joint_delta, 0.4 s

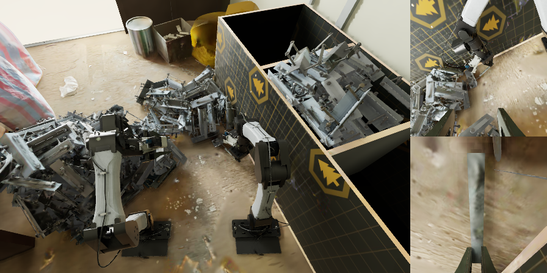R joints 7 107 75 -62 -3 -32, 316 -183 48, -8 5 -100, 62 -78 -9, 12. L joints 10 68 82 -85 64 98, 217 117 339, 30 -86 -41, -90 -11 -42, 47. Camera -166 0 964, 56 -2 -83, -2 -100 1

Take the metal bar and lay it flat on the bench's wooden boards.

R511462541480515511488 L500500500500500500499
